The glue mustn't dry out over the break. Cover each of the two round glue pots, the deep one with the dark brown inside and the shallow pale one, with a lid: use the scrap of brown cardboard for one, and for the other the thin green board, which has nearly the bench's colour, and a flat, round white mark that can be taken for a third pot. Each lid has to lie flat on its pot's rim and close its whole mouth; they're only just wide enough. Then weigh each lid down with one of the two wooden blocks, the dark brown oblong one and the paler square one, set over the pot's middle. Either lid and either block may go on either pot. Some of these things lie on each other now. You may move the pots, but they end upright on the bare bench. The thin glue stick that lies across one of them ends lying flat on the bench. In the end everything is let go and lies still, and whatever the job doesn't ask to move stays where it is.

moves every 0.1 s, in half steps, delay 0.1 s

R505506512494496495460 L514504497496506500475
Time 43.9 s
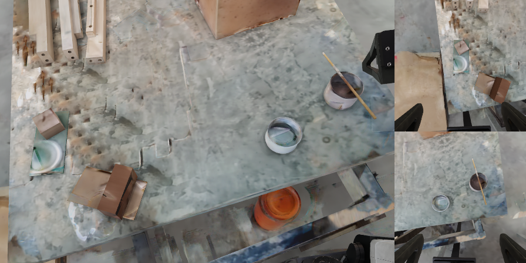C563 R573603331492588547599501515094 L406603309496589546599498513094

R510512525489492493460 L530510497492510501475
R520528550483488488460 L564512483492518503487
R528536565479484486477 L591516468492522503500
R536550573477480484487 L604536463488520503500
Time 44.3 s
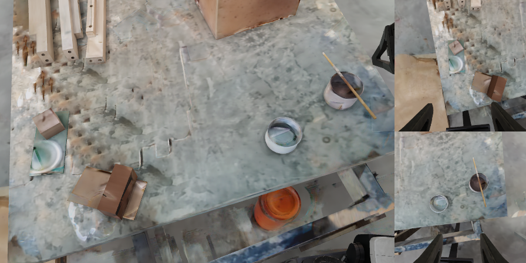C563 R574608338493591540598500519035 L416605309502590544600497502070

R543558580475480482500 L602544463488516503500
R544570576477480482500 L595562472486512503500
R542574574477480484500 L590572484486510503500
R540582568481480486500 L583590497486508505500
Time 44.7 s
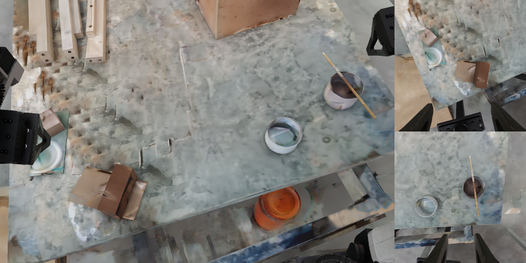C563 R579619350495596527596497527033 L433614304508594534599496488070

R540584572485482487500 L582602509486508505500
R537594561487482487500 L571610514488506505500
R533598559491484487500 L567614516492506503500
R528602549493486489500 L551612516500506502500
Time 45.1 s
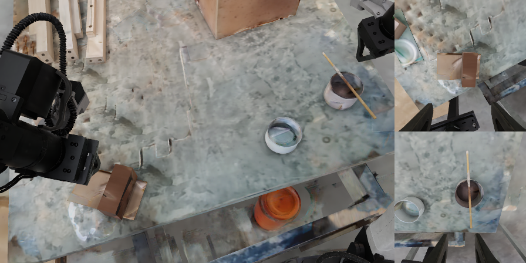C563 R583635360498599516594497535033 L446632301509597521598496479070

R525612534491488491500 L543610518504506500500
R520606522491490493500 L528598521506504501500
R519594516493492493500 L520584524506502501500
R515568509494494495500 L512560523502502500500
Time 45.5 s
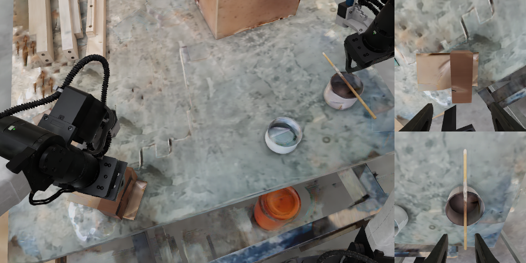C563 R585653364500600510591496541033 L452653300509598515597495475070

R514550505494496497500 L506542519500500502500
R512532503494498497500 L505522514
R510524499494498497500 L501512506
R508518495494498499500 L500506502
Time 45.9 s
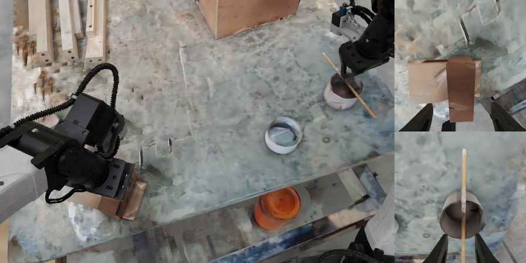C563 R585657366501600510591495542033 L453657302509598515597496475070

R509516493494498499500 L498506500
R509516491492498499500 L498506498
R509516491492500499500 L498506498
R507514491492500499500 L498504498
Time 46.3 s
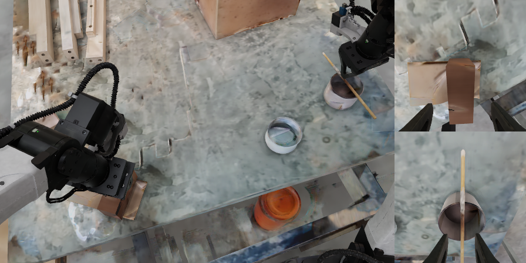C563 R586658366501600509591495542033 L453658303509598516597495475070

R505506492 L498504498
R502500496
R500498496
R500498496
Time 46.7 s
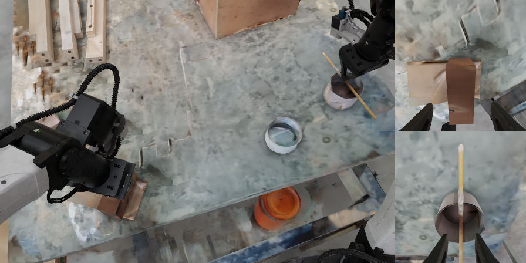C563 R587659366501600508591495542033 L453658302508598515597496475070

R500498496
R500498496
R500498496
R498498496
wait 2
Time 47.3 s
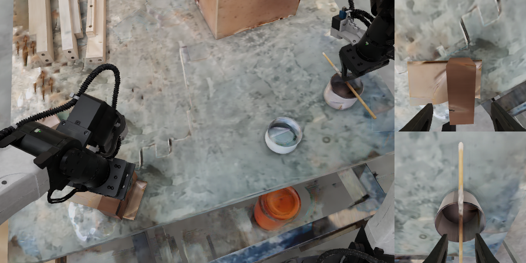C563 R587659365501600507591496542033 L453658303508598515597496475070

hold
hold
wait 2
R502508500498500500500 L500512498494500503500
R502518500496500500500 L500526496490500505500
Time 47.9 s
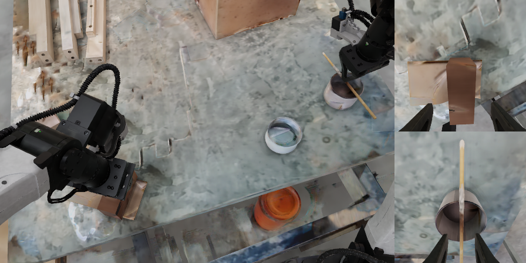C563 R587659365501600507591496542033 L453659303508599515597496475070

R502528498494500501500 L499540492483500509500
R502536496492500501500 L499544492481500508500
R502536496490500501500 L497542492483500509500
R502534496492500501500 L497536492483500507500
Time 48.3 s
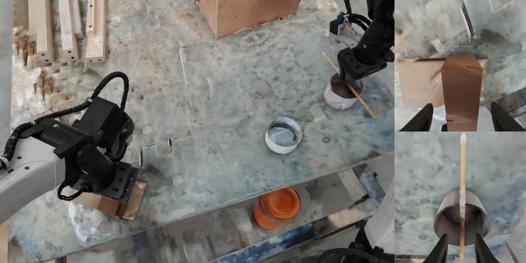C563 R587663365501600504591498542033 L453665301503600505597498475070

R502528496492500501500 L498524496490500505500
R504520496 L498516498492500503500
R504512498 L500506502
R504508500
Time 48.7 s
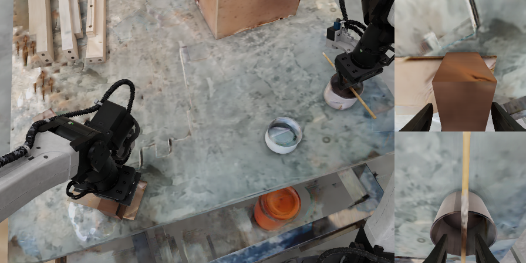C563 R587667364500600500591500542033 L452670300500600498597500475070

R502506500 L502496504
R502506500 L502496504
R502506500 L502496504
R502506500 L502496504
R502506500 L502496504
R502504500 L502496504
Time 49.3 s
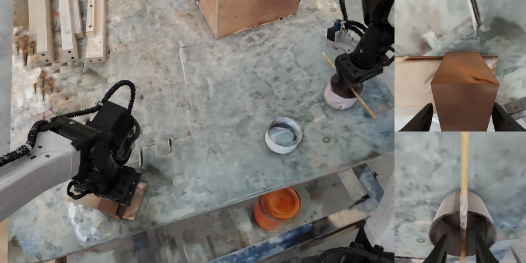C563 R587667364500600499591500542033 L452670300500600498597500475070

L502496504
L502496504
L502496504
L502496504
hold
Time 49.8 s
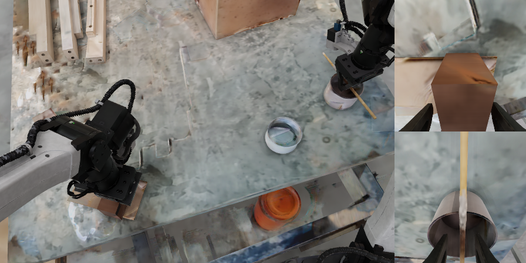C563 R587667364500600499591500542033 L453670300500600499597500475070

hold
hold
hold
R498502502500500500494 L500500498500500500494
R500500502500500500494 L500500498500500500494
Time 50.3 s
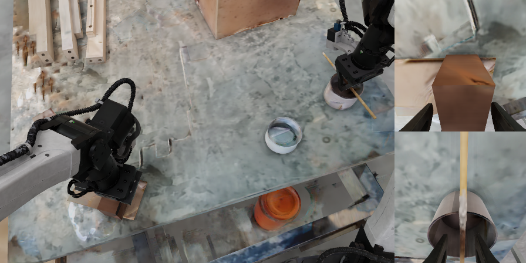C563 R587667364500600499591500542031 L453670301500600499597500475067

R500500502500500500487 L500500498500500500487
R500500502500500500487 L500500498500500500487
R500500502500500500487 L500500498500500500487
R500498502500500500490 L500500498500500500487
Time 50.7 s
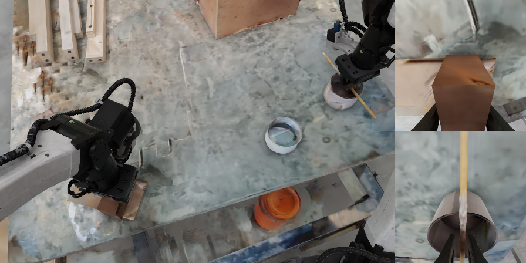C563 R587668364500600499591500542015 L453670301500600499597500475051

R500498502500500500492 L500500498500500500487
R500498502502500500495 L500500498500500500487
L498500498500500500487
L498500498500500500494
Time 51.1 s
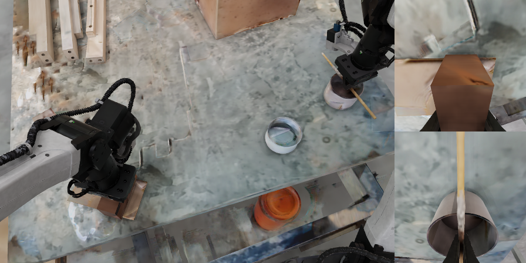C563 R587668364500600499591500542005 L453670301500600499597500475040

L500500498500500500494
R500482502502500500504 L500472500504500498494
R500464502 L502442504510500495504
R477454512 L529438517504500498500
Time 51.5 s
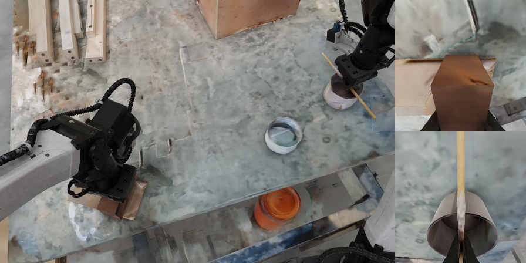C563 R587667364500600499591500542005 L453670300500600499597500475040

R453450514 L558442531500500500500
R420472519 L592458548
R392496523490502501500 L604484547494498503500
R377528525486504503500 L606496547492496505500
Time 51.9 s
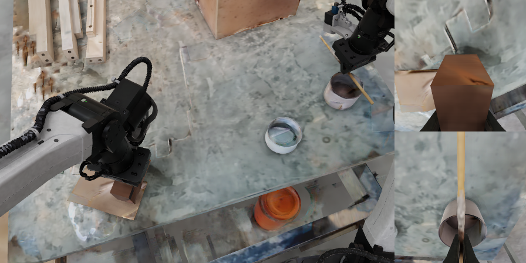C563 R579660372501600505589497545005 L466661309501600502596499472040

R379544526486506501500 L608496552494494503500
R400556517488510501500 L610500554496494504500
R419564513490510501500 L608506552496494504500
R448564503492512501500 L587522538496494504500
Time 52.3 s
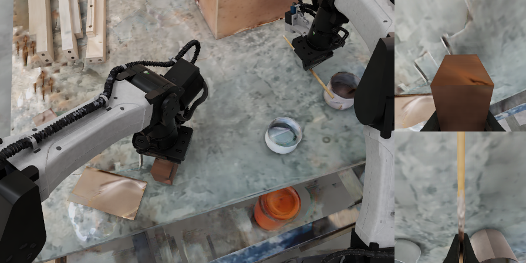C563 R563667377500600501589499547005 L483662319502600501596499473040

R465562505498510502500 L564532526495494506500
R479548506502508500500 L530536507494494505500
R486544505502506500500 L510534501495496506500
R488538503 L500526496
